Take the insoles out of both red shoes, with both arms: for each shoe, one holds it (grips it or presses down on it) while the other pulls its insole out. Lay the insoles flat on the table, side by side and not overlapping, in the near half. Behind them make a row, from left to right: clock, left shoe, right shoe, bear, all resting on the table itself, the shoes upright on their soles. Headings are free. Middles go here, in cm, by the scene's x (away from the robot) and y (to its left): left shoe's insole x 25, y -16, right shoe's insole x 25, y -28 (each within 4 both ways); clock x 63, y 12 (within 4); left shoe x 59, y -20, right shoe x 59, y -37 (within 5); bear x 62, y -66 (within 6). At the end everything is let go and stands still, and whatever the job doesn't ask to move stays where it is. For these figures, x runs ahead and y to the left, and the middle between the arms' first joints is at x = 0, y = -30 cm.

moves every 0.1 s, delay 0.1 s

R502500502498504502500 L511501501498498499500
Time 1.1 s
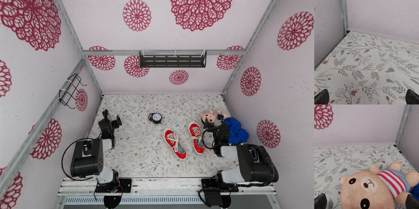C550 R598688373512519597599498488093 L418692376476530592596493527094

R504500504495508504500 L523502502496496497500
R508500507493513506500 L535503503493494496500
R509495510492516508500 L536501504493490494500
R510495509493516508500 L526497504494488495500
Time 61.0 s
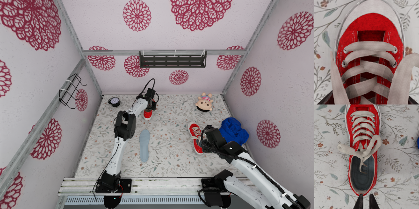C550 R574691329498586552600499505009 L483712417499586550599508488073

L511505520507504491490
L511507519506504491490
L511507518506504492490
L511506517506504492490
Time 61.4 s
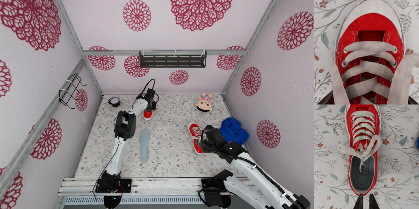C550 R574691329498586552600499505009 L483712418500586552599507489073

L511506516505504492490
L511506515505504492490
L510506515505504492490
L510506515505504492490
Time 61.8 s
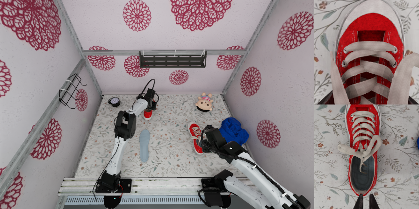C550 R574691329498586552600500505009 L483713419501585552599506488073

L510505513504504493490
L508504510503504495490
L507502506502503496490
L505501503501502498490
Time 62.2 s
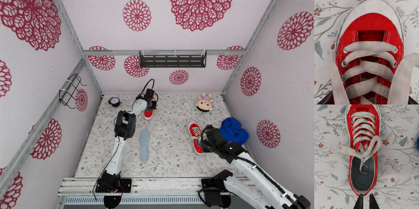C550 R574691329498586552600500505009 L485714422507583555599501486073

L504500500
L502500500
hold
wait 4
R498506504495500500500
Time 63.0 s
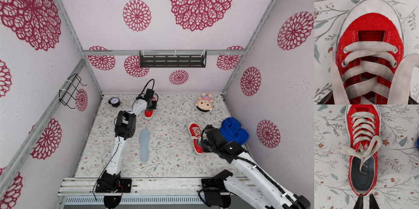C550 R574691329498586552600500505009 L485714423507583555599501485073

R497512508491500500500
R495524514484500500500
R494532518481500500500
R493537517486499501500
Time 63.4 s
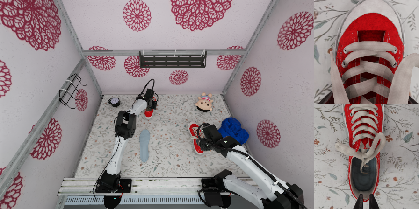C550 R573697332501593537600498503009 L485714423507583555599501485073

R494536513493498502500
R496531508499498503500
R500523504
R501523501
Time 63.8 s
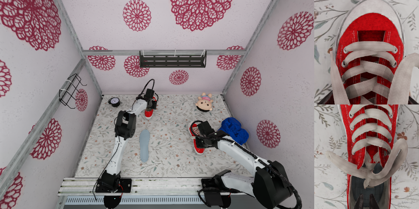C550 R571707335499595530600499505009 L485714423507583555599501485073

R502521501
R503523498
R504520496
R504516496499500500524
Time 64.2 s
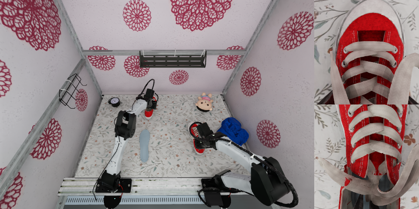C550 R571711336498595532600500505009 L485714423507583555599501485073

R505515494498500499524
R506517493498500499517
R506519492498500499500
R507520491498500499500
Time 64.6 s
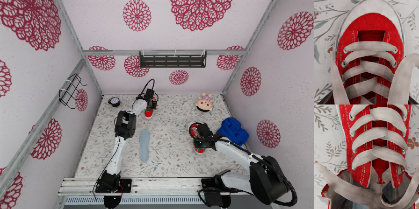C550 R570712337497594534600501505035 L485714423507583555599501485073

R507520491499500498500
R507520491
R507517491
R507514492498501498500
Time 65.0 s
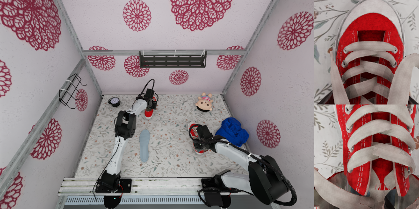C550 R570715337496593536600502505035 L485714423507583555599501485073

R507512491497501498500
R507512490497501498500
R507512490496501498500
R507512490496501498500
